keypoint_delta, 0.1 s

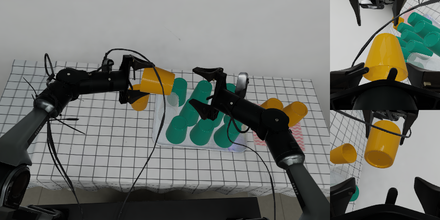R 130 534 349, -70 32 64, -4 -91 41, 99. L -11 556 385, 88 33 35, -13 87 -48, 83. Camera 838, 7 89 45, 100 -8 0

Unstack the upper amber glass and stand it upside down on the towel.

R492508503493501497503495505 L502504495514453513497525477
